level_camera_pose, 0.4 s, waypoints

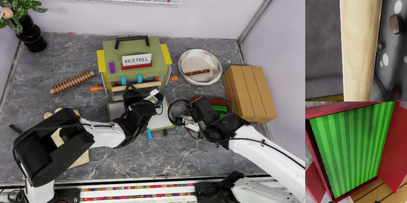R 275 644 248, 33 81 48, 3 -52 85, 36. L -32 629 371, -22 19 96, 3 98 -19, 19. Camera 734, 8 89 45, 100 -9 0
R569661312533581548503448585036 L492657343478519596503598481019

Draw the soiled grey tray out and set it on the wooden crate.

R569661312533581548504448585036 L492656343478519596504598482005
